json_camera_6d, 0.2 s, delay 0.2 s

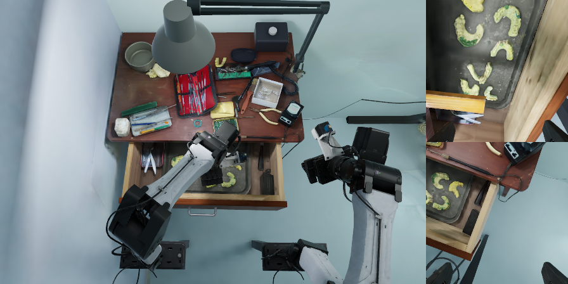R 301 54 745, -13 -8 99, 94 -32 10, 85. L -14 87 874, -5 29 96, 17 95 -28, 84. Camera 916, -1 -33 -94
{"right": {"position": [0.301, 0.054, 0.745], "rotation": [-0.308, -0.944, -0.118, 0.943, -0.320, 0.096], "gripper": 0.085}, "left": {"position": [-0.014, 0.087, 0.874], "rotation": [0.985, -0.146, 0.096, 0.168, 0.946, -0.278], "gripper": 0.084}}

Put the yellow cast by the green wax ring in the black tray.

{"right": {"position": [0.301, 0.054, 0.745], "rotation": [-0.308, -0.944, -0.118, 0.943, -0.320, 0.096], "gripper": 0.085}, "left": {"position": [-0.011, 0.085, 0.868], "rotation": [0.983, -0.163, 0.080, 0.178, 0.945, -0.273], "gripper": 0.085}}
